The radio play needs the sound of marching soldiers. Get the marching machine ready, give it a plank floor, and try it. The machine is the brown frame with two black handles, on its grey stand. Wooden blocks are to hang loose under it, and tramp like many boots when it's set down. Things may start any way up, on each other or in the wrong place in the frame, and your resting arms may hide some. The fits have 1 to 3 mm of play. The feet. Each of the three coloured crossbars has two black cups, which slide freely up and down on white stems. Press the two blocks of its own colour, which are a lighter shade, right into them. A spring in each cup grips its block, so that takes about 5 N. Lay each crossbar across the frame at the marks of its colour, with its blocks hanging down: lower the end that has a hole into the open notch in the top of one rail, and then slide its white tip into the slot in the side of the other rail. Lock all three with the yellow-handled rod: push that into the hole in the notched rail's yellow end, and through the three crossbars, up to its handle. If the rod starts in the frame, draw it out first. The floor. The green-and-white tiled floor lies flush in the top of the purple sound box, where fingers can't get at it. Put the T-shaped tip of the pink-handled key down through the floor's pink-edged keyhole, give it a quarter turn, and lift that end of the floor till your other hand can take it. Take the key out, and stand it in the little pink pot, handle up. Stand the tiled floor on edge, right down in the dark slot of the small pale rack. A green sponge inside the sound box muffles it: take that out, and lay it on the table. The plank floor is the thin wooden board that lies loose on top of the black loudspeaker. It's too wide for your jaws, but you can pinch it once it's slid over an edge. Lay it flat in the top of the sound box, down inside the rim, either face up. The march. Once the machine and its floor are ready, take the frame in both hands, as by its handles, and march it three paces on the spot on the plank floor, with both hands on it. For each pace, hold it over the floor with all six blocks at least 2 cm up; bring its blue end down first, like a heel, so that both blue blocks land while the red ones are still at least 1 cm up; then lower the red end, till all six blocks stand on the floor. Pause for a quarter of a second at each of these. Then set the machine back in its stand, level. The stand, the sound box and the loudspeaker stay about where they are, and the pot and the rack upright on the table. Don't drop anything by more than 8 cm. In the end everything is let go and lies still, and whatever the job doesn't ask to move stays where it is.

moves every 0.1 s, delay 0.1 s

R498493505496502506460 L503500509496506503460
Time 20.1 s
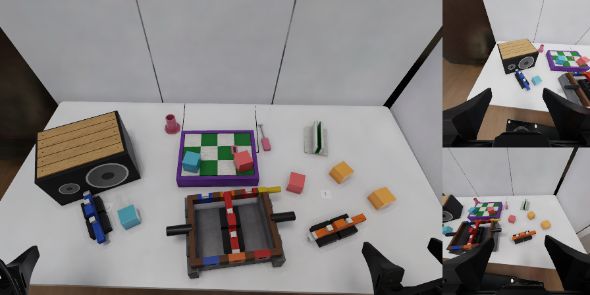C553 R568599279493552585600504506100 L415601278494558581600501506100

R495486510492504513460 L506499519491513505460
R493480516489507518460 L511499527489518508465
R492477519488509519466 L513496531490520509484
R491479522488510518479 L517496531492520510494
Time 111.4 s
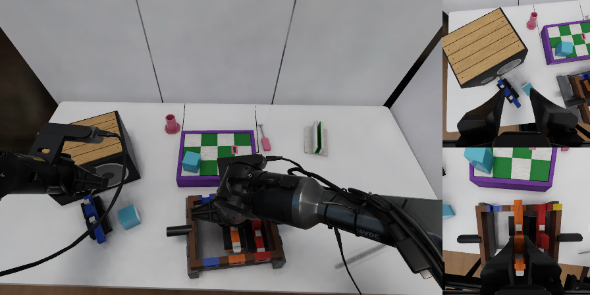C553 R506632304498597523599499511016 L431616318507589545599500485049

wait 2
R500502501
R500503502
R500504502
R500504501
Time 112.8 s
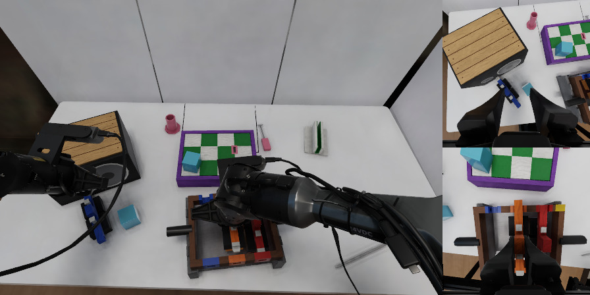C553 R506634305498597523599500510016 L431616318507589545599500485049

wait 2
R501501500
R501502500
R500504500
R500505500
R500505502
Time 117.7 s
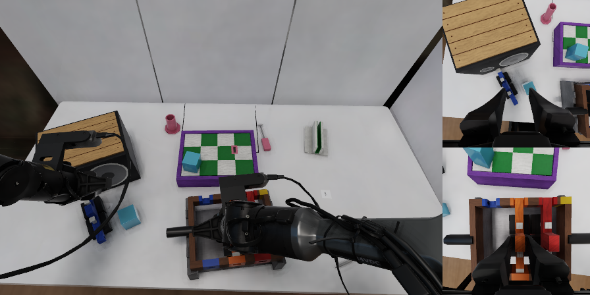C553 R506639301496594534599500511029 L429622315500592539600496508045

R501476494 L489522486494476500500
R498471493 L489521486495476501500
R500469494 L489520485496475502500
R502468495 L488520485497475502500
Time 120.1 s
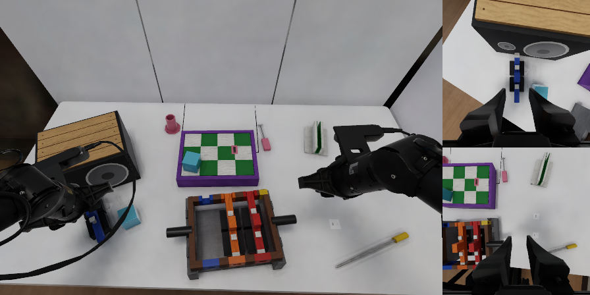C553 R555619315494593536600504506029 L423633309483594529586500551045

R521493507507500499500
R518493507507500499500
R515494506506500499500
R512494506506499499500
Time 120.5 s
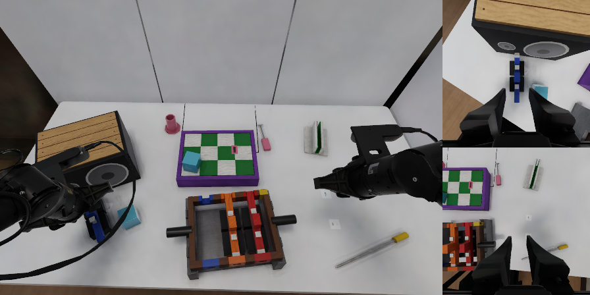C553 R562618315496592540600502506029 L423633309483594529586500551045

R510494506505499499500
R509494507505500500500
R510494507505500500500
R510495507505500499500
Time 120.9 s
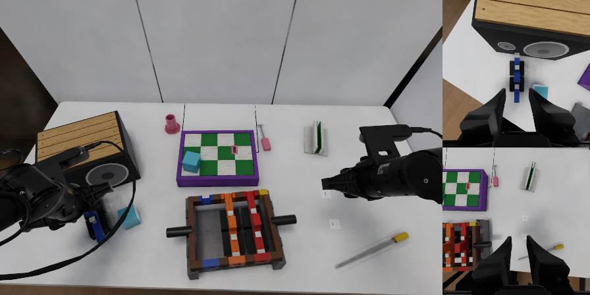C553 R566617315497591542600501506029 L423633309483594529586500551045

R507495506505499499500
R505495506505500500500
R503495507504500500500
R502496507504500500500
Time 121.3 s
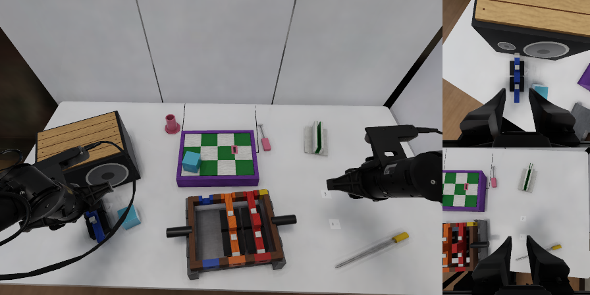C553 R568617315497590543600500506029 L423633309483594529586500551045

R501496507504499500500
R501496507504500500500
R501497505
R501498503
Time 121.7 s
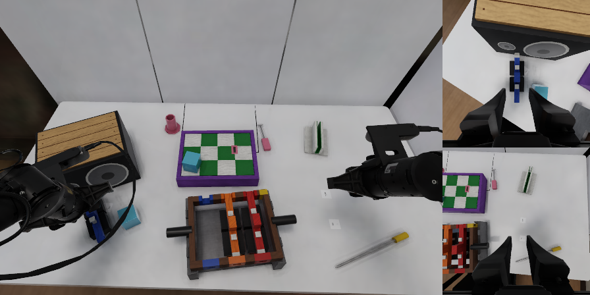C553 R568617316497589545600500506029 L423633309483594529586500551045

R501499501
hold
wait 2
L497512504
L494524507
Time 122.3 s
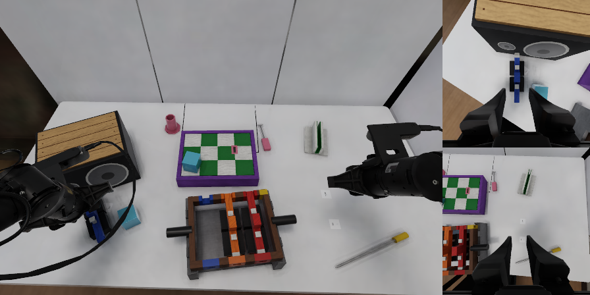C553 R569616316497589546600500506029 L423634309483594529586500551045

L496521508
L497519511
L497518512503500498500
L497518511503500498500
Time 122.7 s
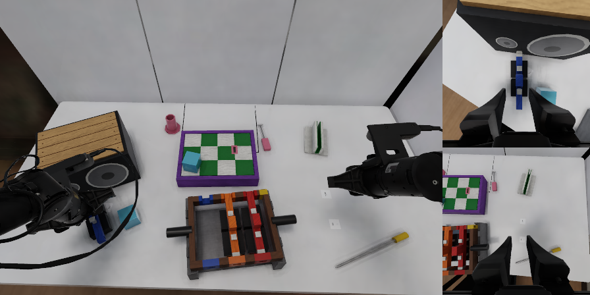C553 R569616316497589546600500506029 L421641310482595527586502551045

L498514509
L499511508
L499510508
L499509507
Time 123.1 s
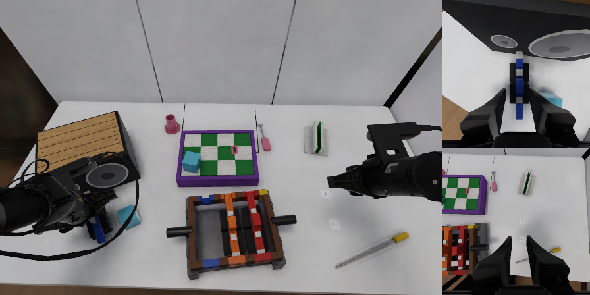C553 R569616316497589546600500506029 L420646311482594527586502550045

L499507506
L499507506
L499507506
L499507506
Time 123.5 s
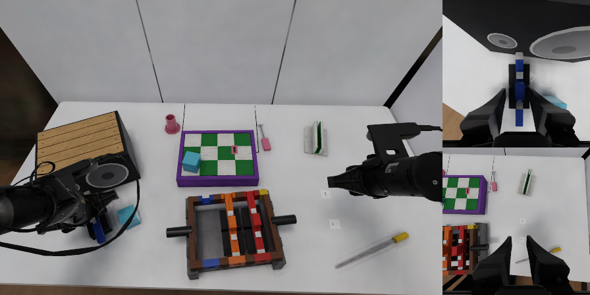C553 R569616316497589546600500506029 L420649312482594528586501550045

L500504505
L500502504
L500500503501499499460
L501500503501499499460
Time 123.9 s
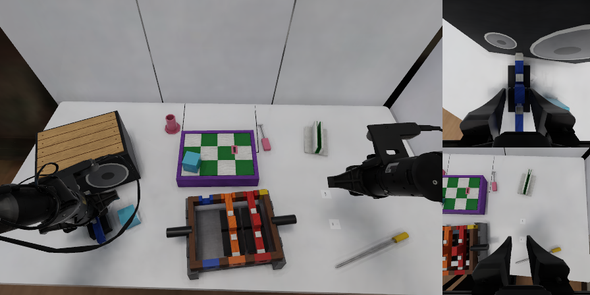C553 R569616316497589546600500506029 L419651313482594528586501550037

L501500503501499499471
L500499503501499499485
L500500503501500499485
L501500503501500499485
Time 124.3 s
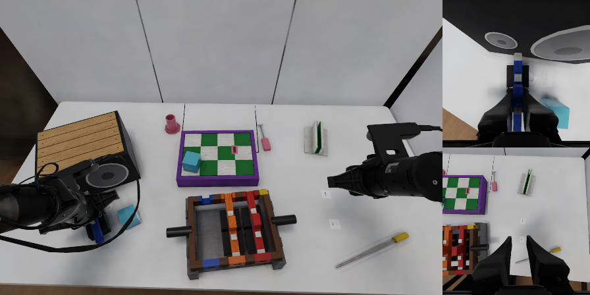C553 R569616316497589546600500506029 L419651313482594528586501551016

L501500502
L501500502
L501500502
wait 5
L501492501
L500484500
L500478500
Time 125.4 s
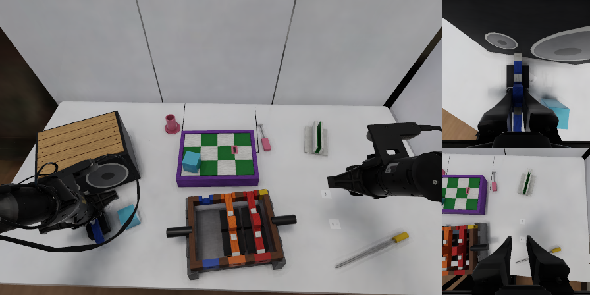C553 R569616316497589546600500506029 L419650313483594528586500551016

L499473501
L499473500
L499472500
L499472500
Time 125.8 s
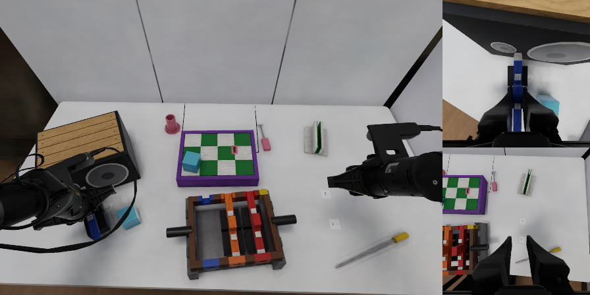C553 R569616316497589546600500506029 L420645313484595528586500551016

L500472500
L500472501
L501473501
L503473502501501500490
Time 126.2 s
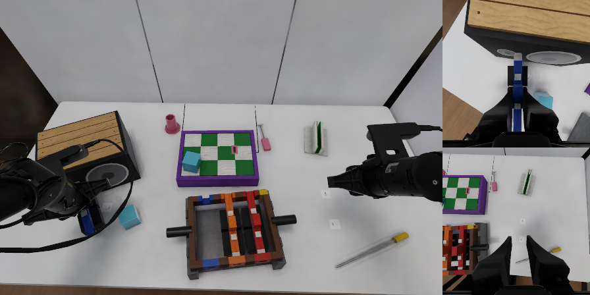C553 R569616316497589546600500506029 L419637313483595527586501551016

L505472504501502500490
L507472507502504500490
L509472509503505499490
L512472513504506498490
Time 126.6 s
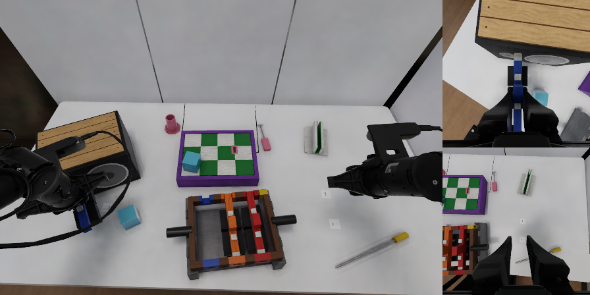C553 R569616316497589546600500506029 L420631314483595525586502551016

L514472516505507498490
L517471518506509497490
L520470520507512497490
L525470521507515496490
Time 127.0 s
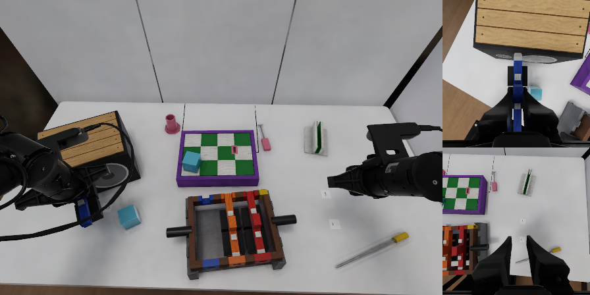C553 R569616316497589546600500506029 L423626315486596525589501546016

L528470521507517495490
L534474523505519495490
L539481521500520495490
L530488514498515496490
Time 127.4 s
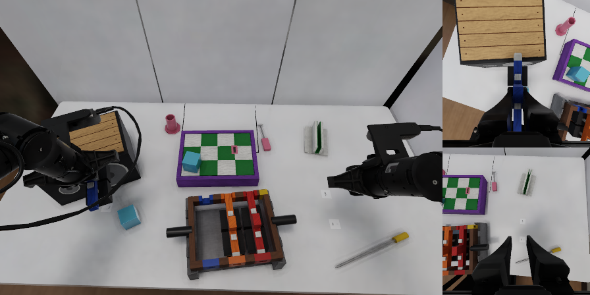C553 R569616316497589546600500506029 L432618323495595532595495529016

L530492512497515497490
L533494512495516497490
L537496515495518497490
L538497516495518497490
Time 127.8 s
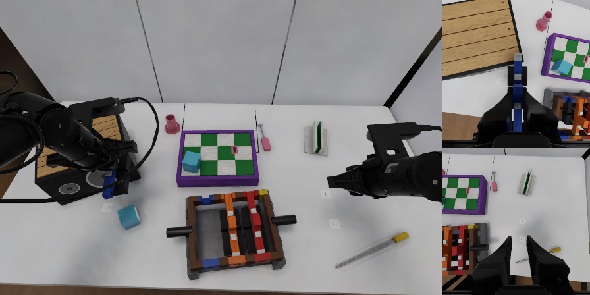C553 R569616316497589546600500506029 L441617328503596528599493513016

L539500517495518496490
L539501518495517496490
L536500515496516496490
L532500513497513497490
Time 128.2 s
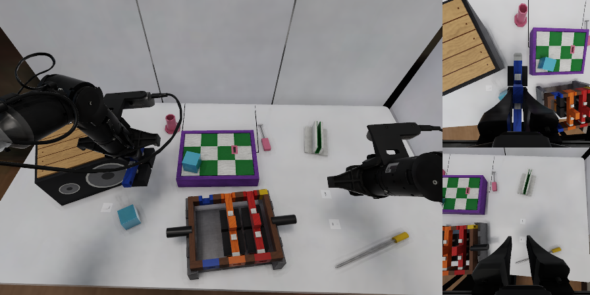C553 R569616316497589546600500506029 L453619335511597521599490495016

L527499510498511497490
L523499508498509497490
L520498506499508497490
L517497504499507498490
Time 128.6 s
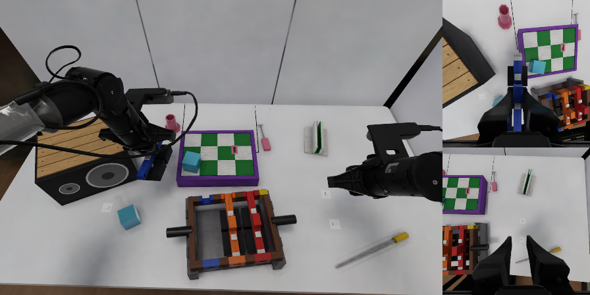C553 R569616316497589546600500506029 L461621340515597517598487485016

L515496503499506498490
L514495501499505498490
L513495501499504498490
L513495500499504498490
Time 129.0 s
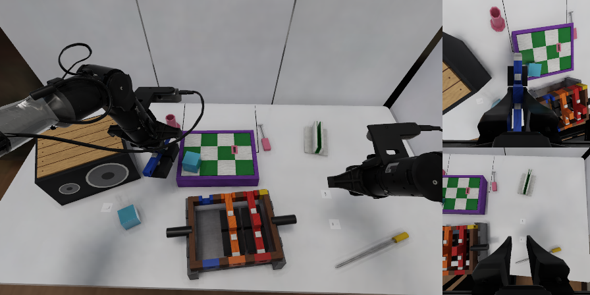C553 R569616316497589546600500506029 L464622342517597516597486481016

L513495501499504498490
L511495499499504498490
L508494497500503499490
L506493496
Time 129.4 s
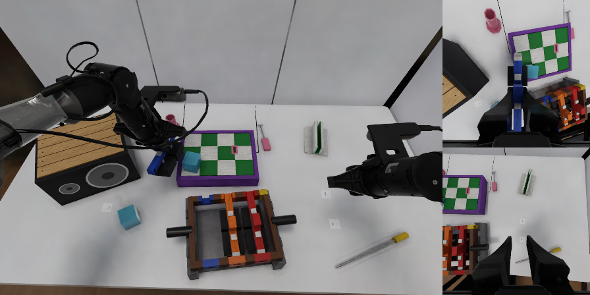C553 R569616316497589546600500506029 L466622343518597515597485478016

L506493496
L505493496
L505493497
L504494497
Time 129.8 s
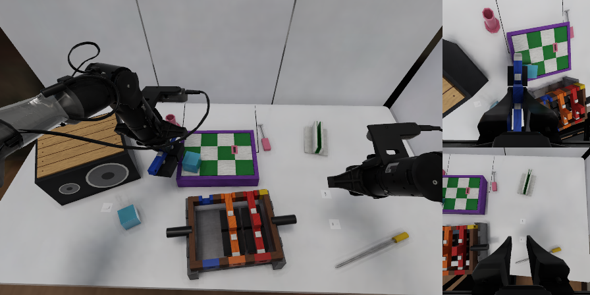C553 R569616316497589546600500506029 L467622343518597514596485478016

L502494498
L501496499
L501496499
L501497500
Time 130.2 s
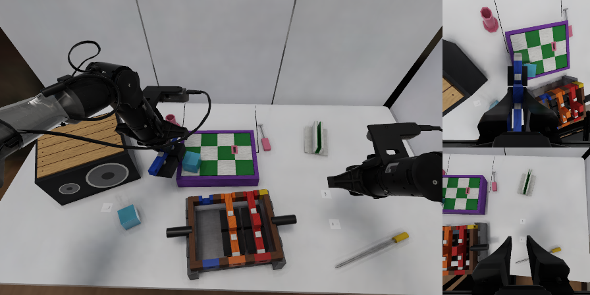C553 R569616316497589546600500506029 L467622342519597514596485477016

L500498500
hold
hold
hold
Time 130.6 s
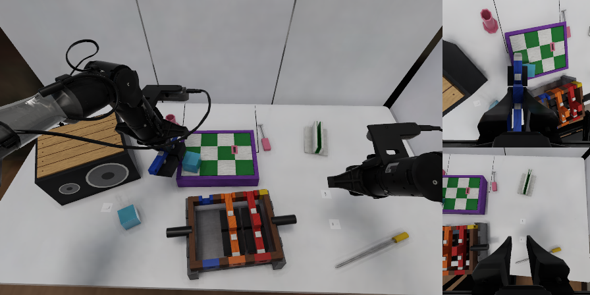C553 R569616316497589546600500506029 L468621342519597514596484477016

hold
L509501502
L519502504500501499490
L526503505
L527507505
L518509503
